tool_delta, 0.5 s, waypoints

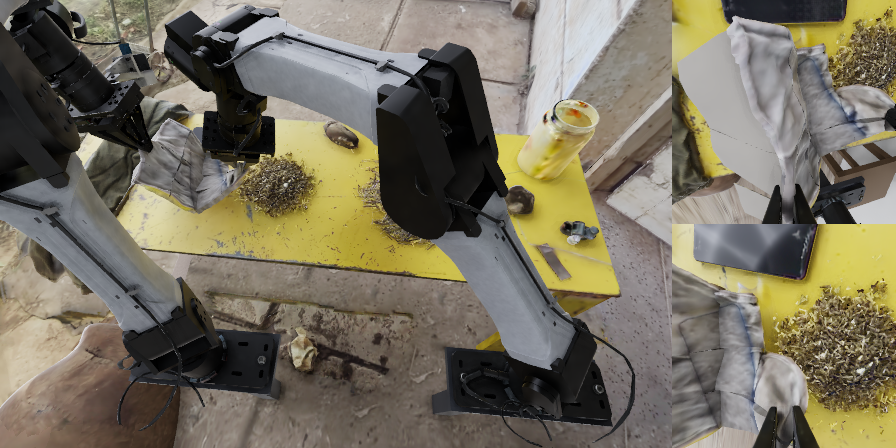R -175 445 390, -27 95 17, 96 26 11, 13. L -319 399 389, 24 97 -6, 96 -24 -15, 9. Camera 542, -3 86 51, 100 3 0

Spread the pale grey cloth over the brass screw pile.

R500601439492498513487 L533585535503503491491
